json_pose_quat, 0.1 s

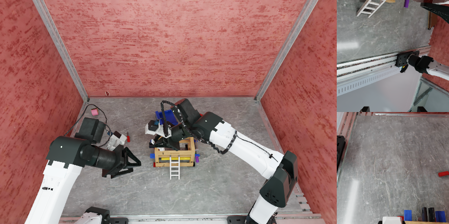R 249 88 265, -4 78 -63, 100 5 1, 14. L 145 159 295, 7 -71 -70, 18 -68 71, 42. Camera -101 51 885, 63 -2 -77, -1 -100 1
{"right": {"position": [0.249, 0.088, 0.265], "rotation": [0.312, -0.619, -0.656, -0.299], "gripper": 0.014}, "left": {"position": [0.145, 0.159, 0.295], "rotation": [0.390, 0.916, 0.095, -0.001], "gripper": 0.042}}

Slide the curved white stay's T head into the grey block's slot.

{"right": {"position": [0.242, 0.087, 0.265], "rotation": [0.360, -0.693, -0.586, -0.218], "gripper": 0.000}, "left": {"position": [0.145, 0.157, 0.297], "rotation": [0.401, 0.911, 0.095, -0.012]}}
